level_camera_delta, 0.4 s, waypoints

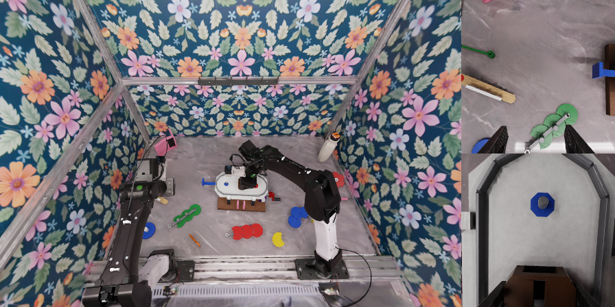R 57 779 463, -34 94 3, 6 -1 100, 58. L -258 671 385, 0 82 57, 100 -1 2, 53. Camera 883, 0 77 64, 100 0 0

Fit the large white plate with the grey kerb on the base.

R499500500500500501524 L500500500500500500501
